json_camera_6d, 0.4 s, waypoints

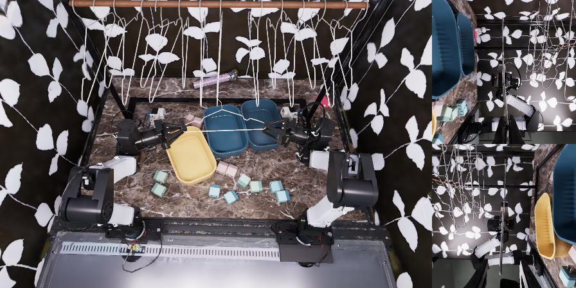R 181 -57 888, -96 -25 12, -2 50 87, 35. L -115 -54 875, 94 -29 18, 1 -50 -86, 4. Camera 961, 0 -49 -87
{"right": {"position": [0.181, -0.057, 0.888], "rotation": [0.271, -0.830, 0.487, -0.022, 0.501, 0.865], "gripper": 0.035}, "left": {"position": [-0.115, -0.054, 0.875], "rotation": [-0.343, -0.813, 0.470, 0.006, -0.502, -0.865], "gripper": 0.004}}

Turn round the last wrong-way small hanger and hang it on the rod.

{"right": {"position": [0.225, -0.047, 0.885], "rotation": [0.361, -0.800, 0.479, -0.022, 0.506, 0.862], "gripper": 0.036}, "left": {"position": [-0.105, -0.056, 0.878], "rotation": [-0.480, -0.865, 0.147, 0.159, -0.251, -0.955], "gripper": 0.000}}
